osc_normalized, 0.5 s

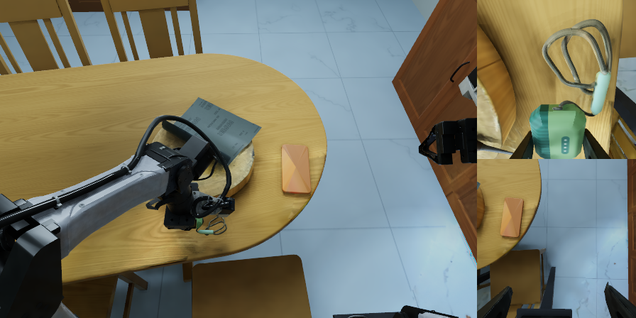R 276 -360 315, 48 0 -88, -1 -100 0, 92. L 268 132 64, 1 0 -100, -100 3 -1, 46. Camera 8 18 709, 55 -2 -83, -4 -100 0

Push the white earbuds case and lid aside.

[0.000, 0.000, 0.000, 0.000, 0.000, 0.000, -1.00, -0.036, 0.420, -0.019, -0.002, -0.004, 0.236, 0.11]
